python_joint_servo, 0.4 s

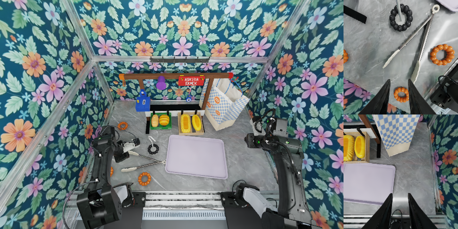R joints -13 55 69 -69 -9 -10, 232 -334 256, 56 1 -83, 0 -100 -1, 33. L joints 16 63 51 -66 16 77, 203 323 130, 22 -18 -96, -88 -46 -12, 35. Camera -127 72 901, 63 -1 -78, 0 -100 1
right.servo_j([-0.234, 0.967, 1.206, -1.206, -0.154, -0.178])
right.gripper.move(0.033)
left.servo_j([0.282, 1.106, 0.898, -1.148, 0.281, 1.349])
left.gripper.move(0.035)

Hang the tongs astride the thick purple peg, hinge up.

right.gripper.move(0.032)
left.servo_j([0.331, 1.078, 0.826, -1.236, 0.259, 1.551])
left.gripper.move(0.034)
